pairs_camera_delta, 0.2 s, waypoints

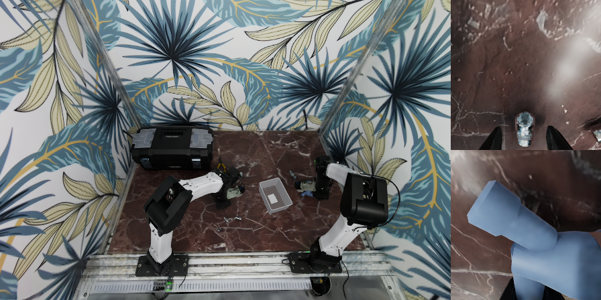R 465 232 926, 23 66 71, 32 -75 58, 21. L -22 259 899, 0 61 80, 36 75 -56, 41. Camera 896, 1 -61 -79

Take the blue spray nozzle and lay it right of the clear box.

R: position x=+0 y=+8 z=+4 rotation rx=-0.1 ry=-0.2 rz=+0.1 grip=-11 | L: position x=-1 y=+8 z=+8 rotation rx=-0.3 ry=-0.1 rz=-0.1 grip=-1
